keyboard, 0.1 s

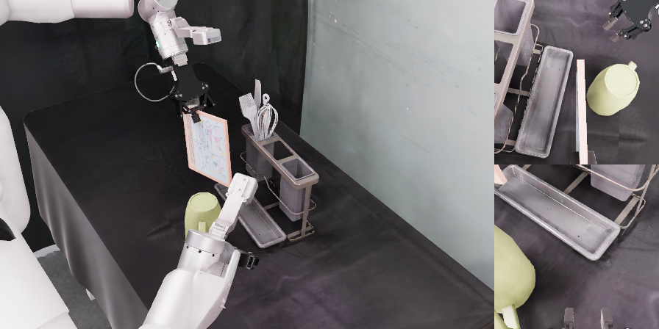R -1 860 818, 25 68 69, 92 5 -38, 25. L -94 703 1066, 35 79 -50, -73 -9 -67, 6. Camera 931, 1 61 79, 100 -1 0

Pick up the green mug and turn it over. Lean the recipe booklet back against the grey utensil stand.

R> a9 r1 s4 q2 L> d6 f3 s3 i3 e2 l1 x6
